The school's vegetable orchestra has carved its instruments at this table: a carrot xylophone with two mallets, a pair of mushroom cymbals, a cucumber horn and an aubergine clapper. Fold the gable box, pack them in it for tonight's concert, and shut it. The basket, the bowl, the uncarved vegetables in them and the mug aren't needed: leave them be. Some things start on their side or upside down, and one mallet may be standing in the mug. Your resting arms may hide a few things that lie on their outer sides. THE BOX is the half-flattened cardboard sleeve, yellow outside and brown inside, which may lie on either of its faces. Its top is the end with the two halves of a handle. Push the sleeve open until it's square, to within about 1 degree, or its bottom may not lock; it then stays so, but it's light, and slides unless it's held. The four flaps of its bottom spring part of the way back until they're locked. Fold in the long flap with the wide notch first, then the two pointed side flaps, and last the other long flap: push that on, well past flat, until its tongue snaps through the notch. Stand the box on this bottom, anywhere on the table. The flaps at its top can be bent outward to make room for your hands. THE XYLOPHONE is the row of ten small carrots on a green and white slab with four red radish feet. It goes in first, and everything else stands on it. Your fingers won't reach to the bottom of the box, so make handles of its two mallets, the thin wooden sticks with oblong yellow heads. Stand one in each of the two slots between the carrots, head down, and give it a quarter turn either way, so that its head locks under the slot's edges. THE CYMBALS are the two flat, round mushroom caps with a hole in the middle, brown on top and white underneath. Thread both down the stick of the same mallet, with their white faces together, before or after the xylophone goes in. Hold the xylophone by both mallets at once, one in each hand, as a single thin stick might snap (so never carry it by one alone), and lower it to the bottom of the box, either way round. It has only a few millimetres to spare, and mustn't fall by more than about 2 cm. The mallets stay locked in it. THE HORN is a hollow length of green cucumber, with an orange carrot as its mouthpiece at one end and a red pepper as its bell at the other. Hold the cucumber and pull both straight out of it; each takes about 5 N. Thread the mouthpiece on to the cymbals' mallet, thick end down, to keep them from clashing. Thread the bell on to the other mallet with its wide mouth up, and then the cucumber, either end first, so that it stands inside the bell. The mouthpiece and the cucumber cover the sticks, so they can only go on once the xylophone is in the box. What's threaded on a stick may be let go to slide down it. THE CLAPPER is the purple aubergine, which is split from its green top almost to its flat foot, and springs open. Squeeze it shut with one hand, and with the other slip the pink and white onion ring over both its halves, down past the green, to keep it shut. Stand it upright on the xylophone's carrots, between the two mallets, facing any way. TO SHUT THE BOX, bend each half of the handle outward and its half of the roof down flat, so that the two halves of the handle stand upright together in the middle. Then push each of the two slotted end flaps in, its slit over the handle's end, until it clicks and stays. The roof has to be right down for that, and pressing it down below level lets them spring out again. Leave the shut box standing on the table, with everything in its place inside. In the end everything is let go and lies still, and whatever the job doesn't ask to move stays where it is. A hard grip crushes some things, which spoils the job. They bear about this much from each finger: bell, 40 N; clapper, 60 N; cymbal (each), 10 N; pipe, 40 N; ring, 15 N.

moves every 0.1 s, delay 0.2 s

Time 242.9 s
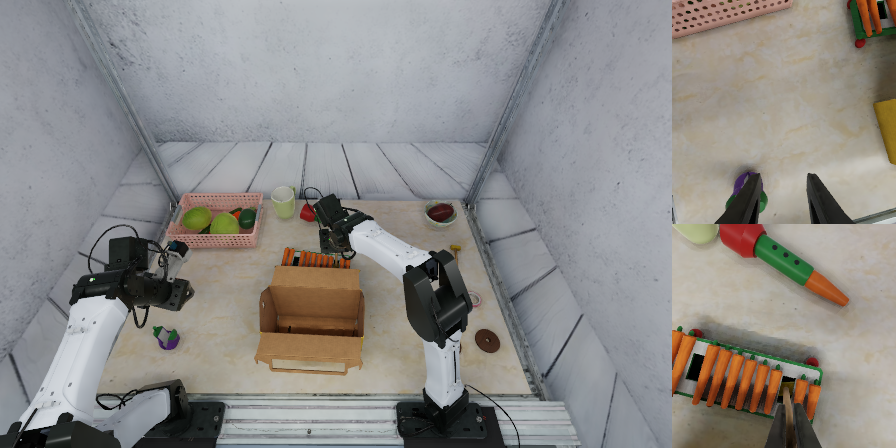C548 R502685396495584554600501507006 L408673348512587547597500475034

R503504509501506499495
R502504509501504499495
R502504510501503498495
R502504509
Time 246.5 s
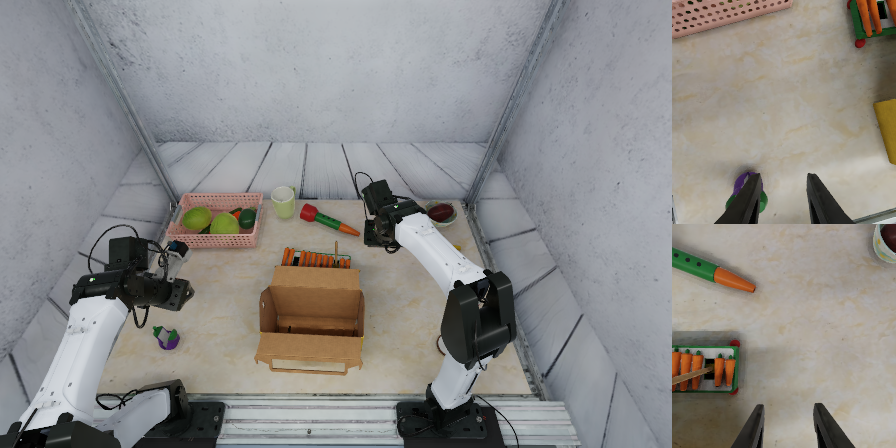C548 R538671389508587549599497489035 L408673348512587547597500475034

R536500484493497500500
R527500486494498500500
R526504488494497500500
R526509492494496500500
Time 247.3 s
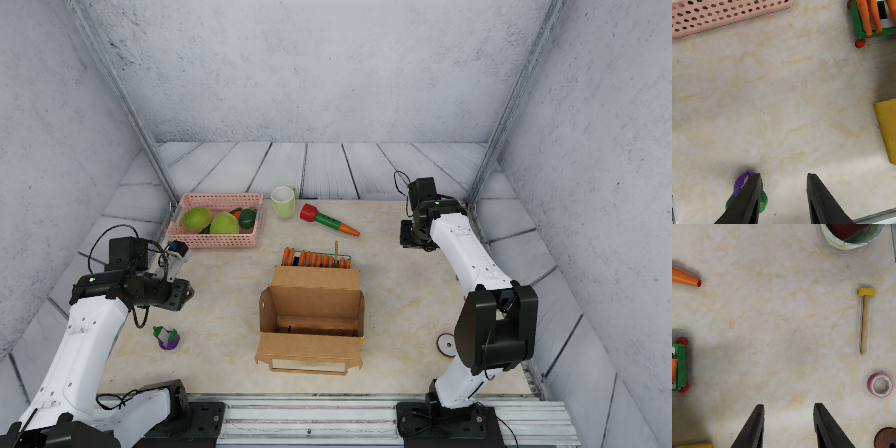C548 R561671386511590543599496484035 L408673348512587547597500475034

R528531512494496502500
R528533514495496502500
R528532515496496502500
R516523511497496502500
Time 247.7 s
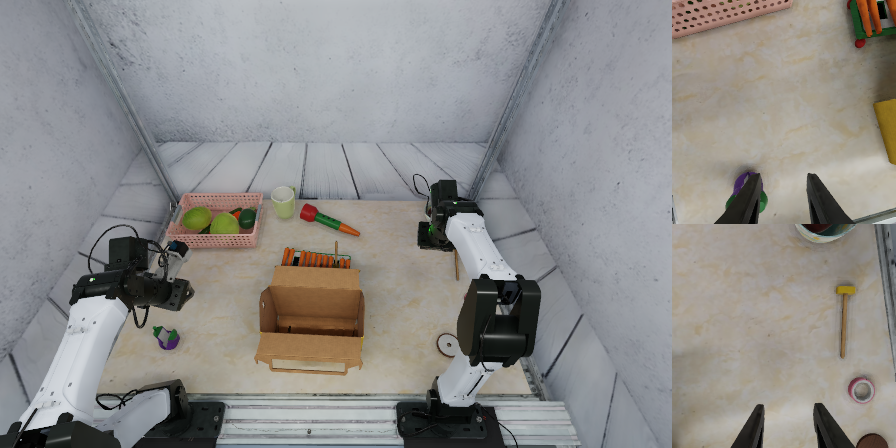C548 R573679389512592538598495483035 L408673348512587547597500475034

R516523512498496502500
R519524514498496503500
R525527517498497503500
R520521513498497503500
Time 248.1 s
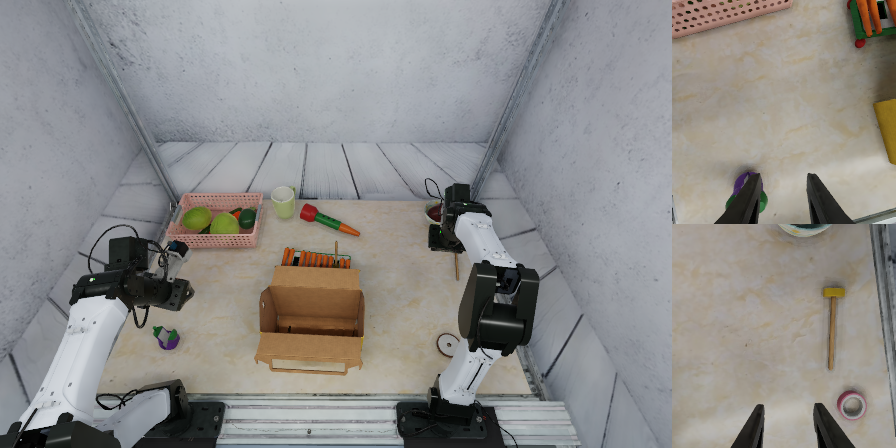C548 R581685392511592537598495483035 L408673348512587547597500475034

R519518515499497503500
R520517517500497503500
R523520520500497503500
R519520514499498503500
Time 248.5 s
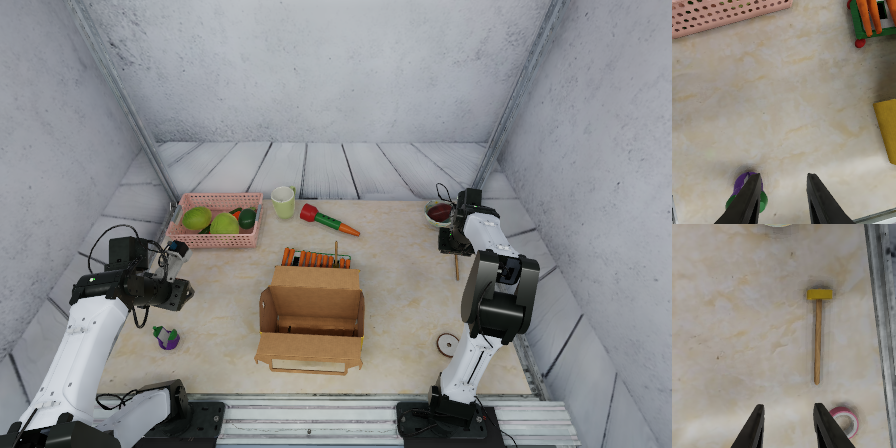C548 R590692396511593535598496481035 L408673348512587547597500475034

R515518512499497503505
R511513512500496503505
R510512513501497503500
R510513510500497503500
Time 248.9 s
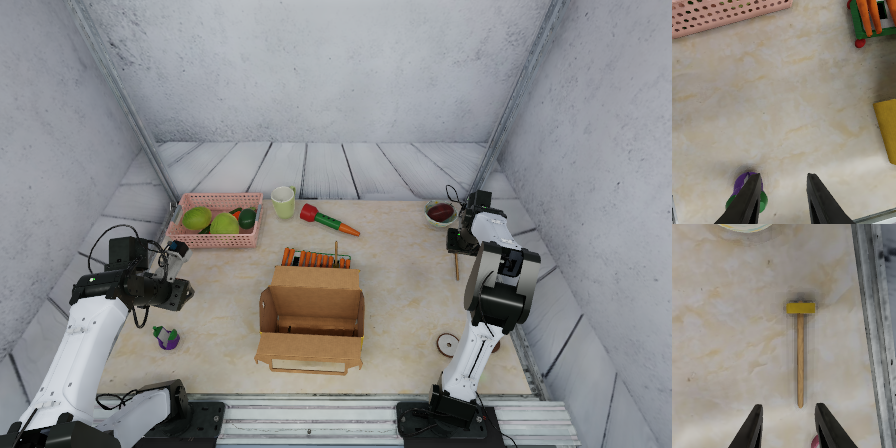C548 R598697399510594534598496480039 L408673348512587547597500475034

R507512508500497503500
R504510508500497503500
R503509507500497503500
R503509507499497503500
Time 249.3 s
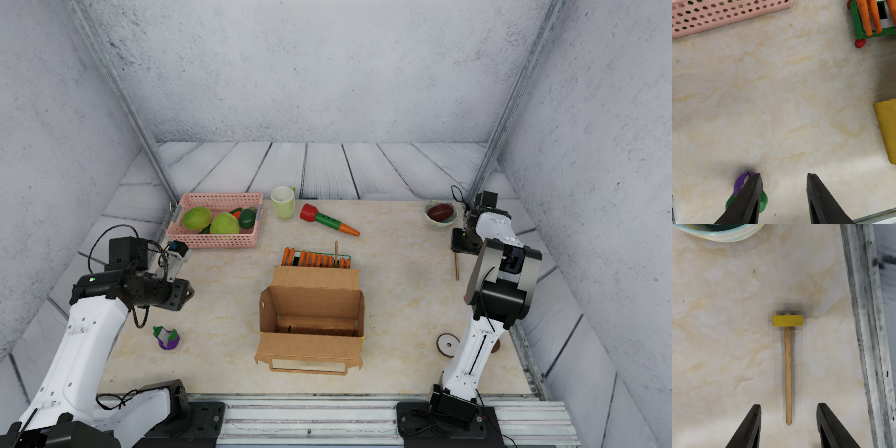C548 R602700401510594534598497479039 L408673348512587547597500475034

R503510506499497503500
R503511505499498503500
R500510503499497503500
R498508503499497503500
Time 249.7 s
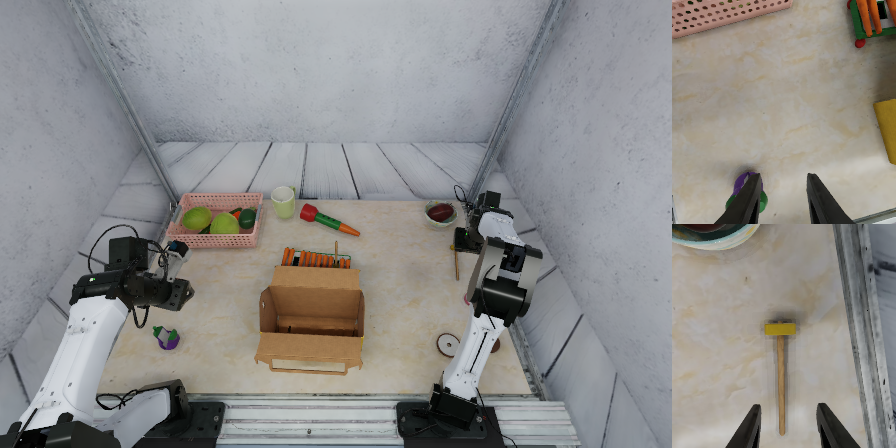C548 R605701402510593534598497479039 L408673348512587547597500475034

R496506504499497503500
R496505504499497503500
R496506503499498503500
R495507501499498503500
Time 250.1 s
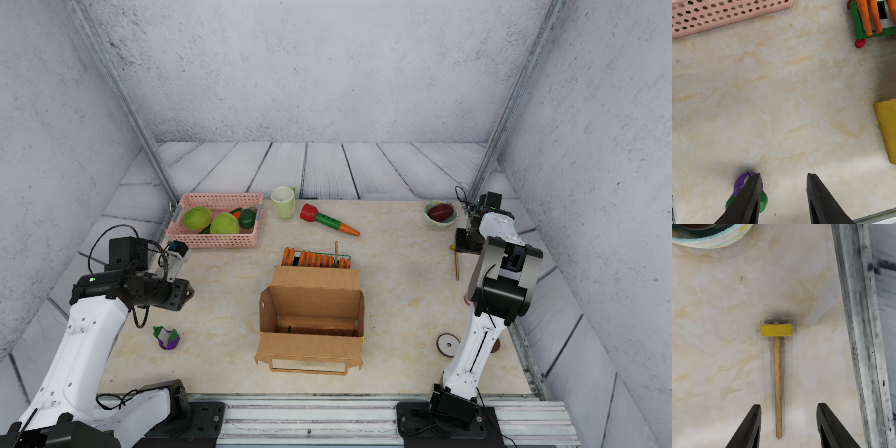C548 R605701403510593535598497479039 L408673348512587547597500475034

R495507499498498503500
R496504499
R498502499
hold
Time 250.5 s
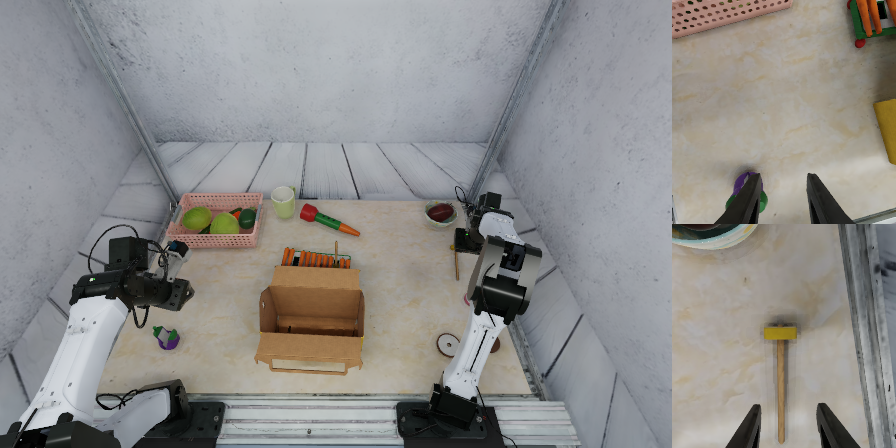C548 R604703403507594534598499481039 L408673348512587547597500475034

hold
hold
hold
hold
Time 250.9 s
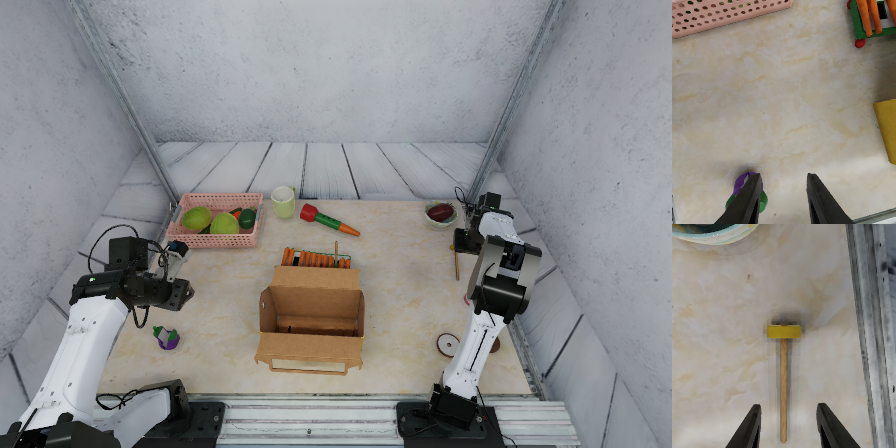C548 R604703403506594533598500482039 L408673348512587547597500475034

hold
R498514505
R497528510
R495537512
R497535511
R496529510
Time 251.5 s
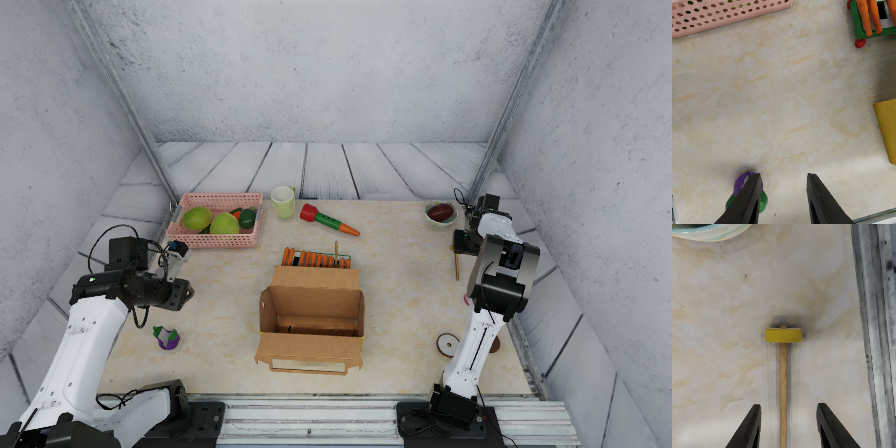C548 R605709404506594533598500482039 L408673348512587547597500475034

R497519509
R498514506
R497510504
R497508503
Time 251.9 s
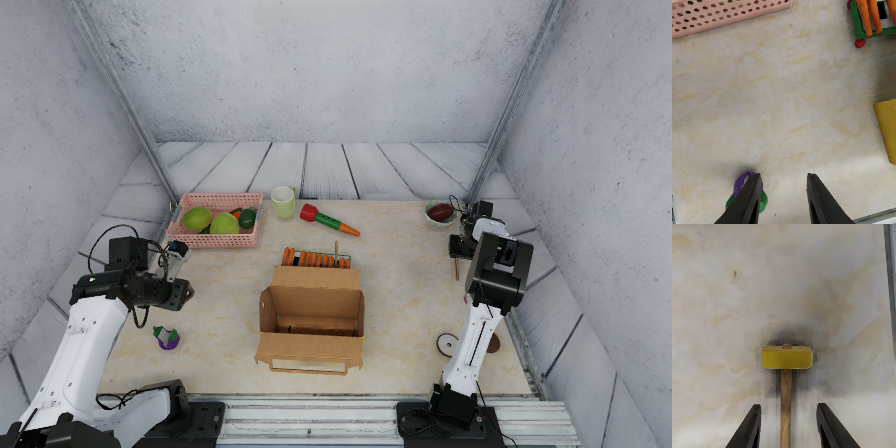C548 R604716407506594533598500482039 L408673348512587547597500475034

R496507502501501499495
R496506501500501499495
R496506500500501500490
R496506498500501500490
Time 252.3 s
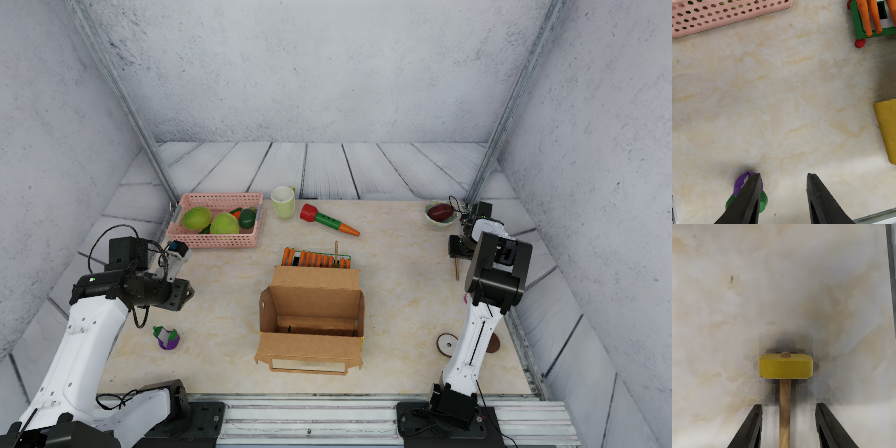C548 R605716408506594534598500482035 L408673348512587547597500475034

R496506498500501500491
R496505498
R497502499
R499501499
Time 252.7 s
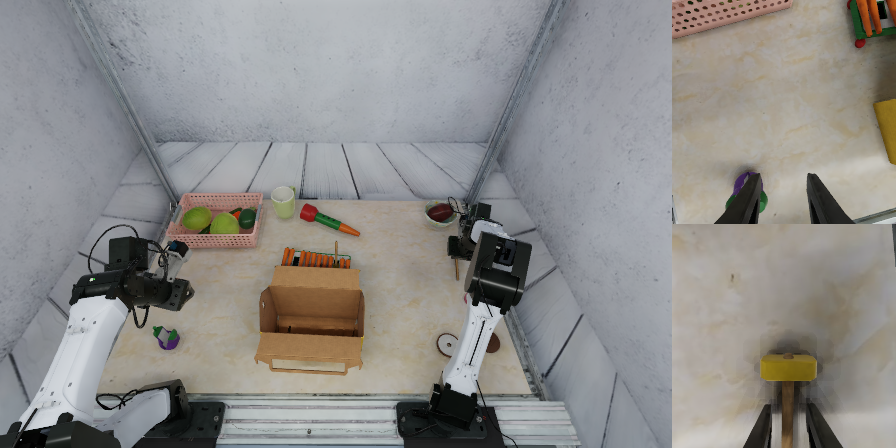C548 R604717408506594534598500482023 L408673348512587547597500475034

R499501498
R499501498
R499501498499500500495
R499501498499500500495
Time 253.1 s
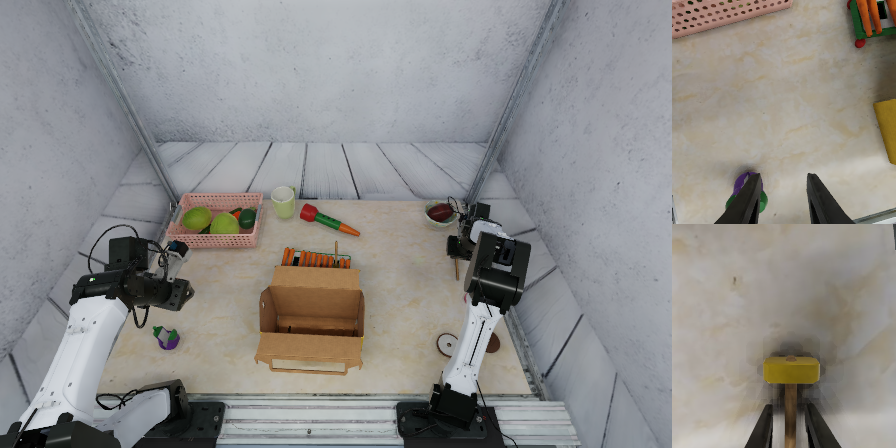C548 R604717408507593535598500482023 L408673348512587547597500475034

R499501498499500500490
R500501498499500500491
R502501497499500500493
R504501497499501500495
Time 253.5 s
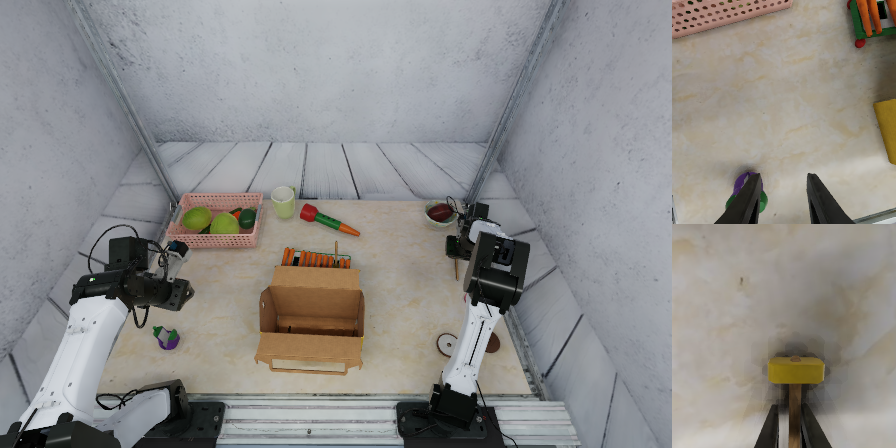C548 R602717408506593535598500483010 L408673348512587547597500475034

R503501497499500499495
R503501497499501499495
R503501497499501499495
R503501497499500499495
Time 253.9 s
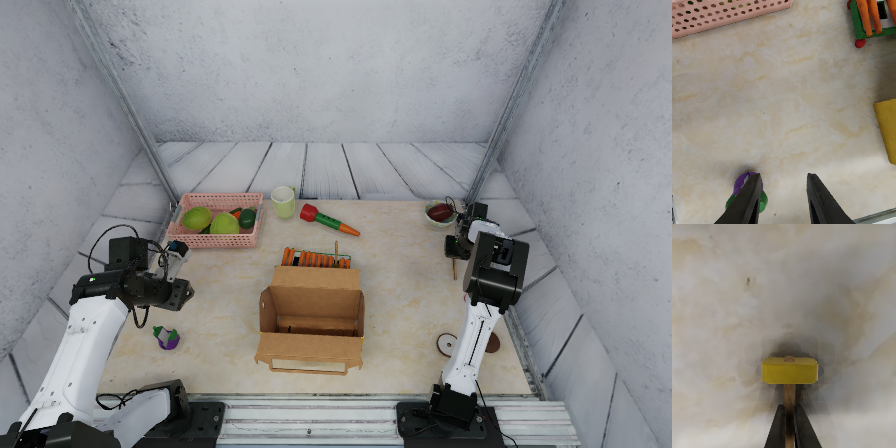C548 R602717409506593535599501483006 L408673348512587547597500475034

R503492497499501499505 L512494506500502500500
R503482497 L525488511501503501500
R503473497 L534482516502504501500
R502472499 L521485512
R497464502502501502500 L518485513502497502500
R492455506505501503500 L520484515502497502500
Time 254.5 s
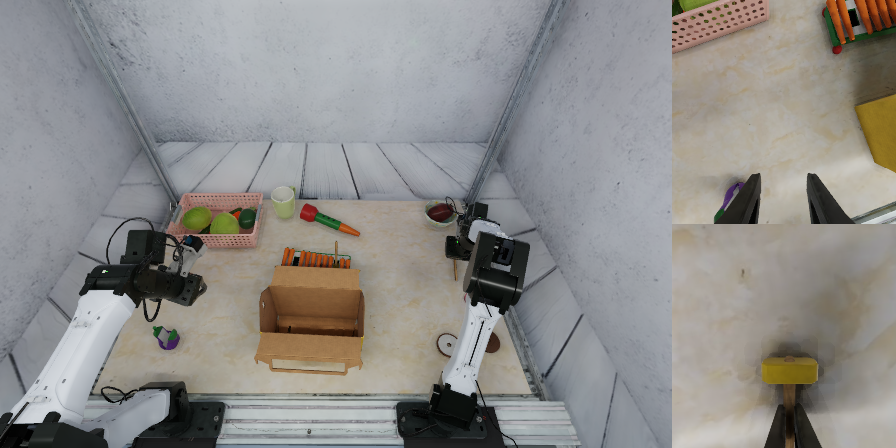C548 R603717406506595531598499482007 L419669351517587547594500466034

R488447509507501504500 L529481518502499502500
R478441511509503508500 L530479519503499502500
R468440512510505512500 L529480519503498502500
R459443511510505515500 L529480518503498502500
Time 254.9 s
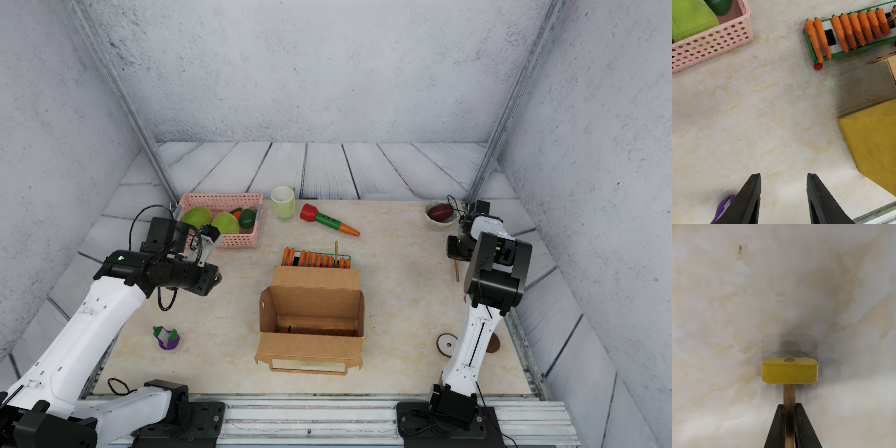C548 R602711403505596528598501479007 L429664356518586548593501463034

R452446510509505517500 L529481518502498502500
R450446509509506519500 L528481518502498502500
R451446508509507520500 L528481517503499502500
R464453509509505515500 L516488511502498502500
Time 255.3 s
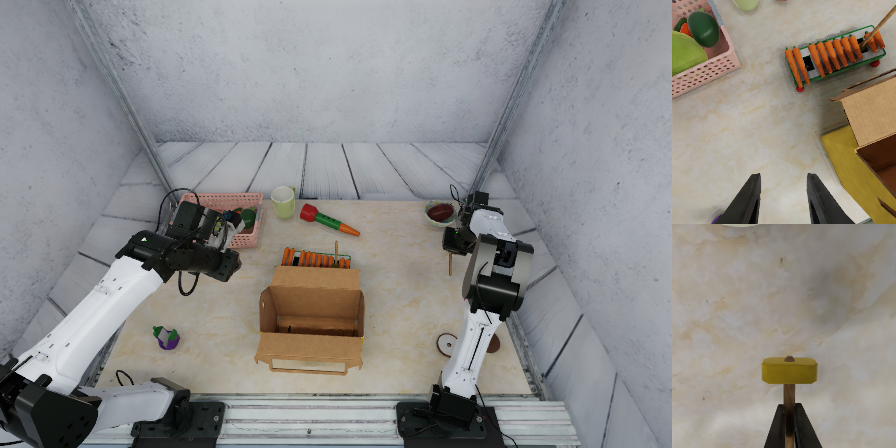C548 R591702402495596529595513472007 L442658361520585549591503459034

R463453509508505516500 L517488511502498502500
R459452508506505517500 L521487513502499502500
R453448507506506519500 L529482517503500502500
R449443506506506520500 L532482518503501501500
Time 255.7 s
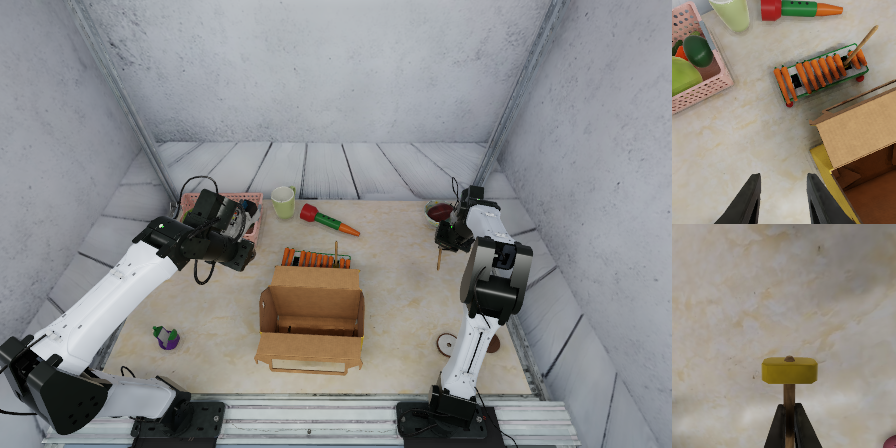C548 R582696401485594530590525465007 L450653365520584551590504457034

R448442505505506520500 L530482517503500501500
R450442504504506520500 L529483517503500501500
R449444503503506521500 L530483516503500501500
R449445500501506521500 L531483517503501501500
